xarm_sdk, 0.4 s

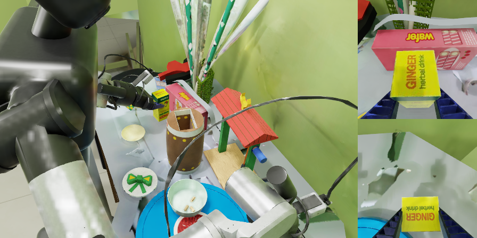R 507 -340 154, 56 10 -82, 16 -99 -1, 54. L 263 307 121, 78 33 -53, 38 -92 0, 47. Camera 169 -611 851, 14 73 -67, 98 -19 0
right.set_servo_cartesian([506.9, -340.2, 154.3, -179.4, -34.4, 9.1])
right.set_gripper_position(443)
left.set_servo_cartesian([262.8, 307.0, 121.0, 179.9, -58.0, 22.7])
left.set_gripper_position(386)

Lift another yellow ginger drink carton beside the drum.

right.set_servo_cartesian([490.5, -263.8, 235.5, -172.7, -36.7, 14.6])
right.set_gripper_position(105)
left.set_servo_cartesian([262.8, 307.1, 121.0, 180.0, -58.0, 22.7])
left.set_gripper_position(11)
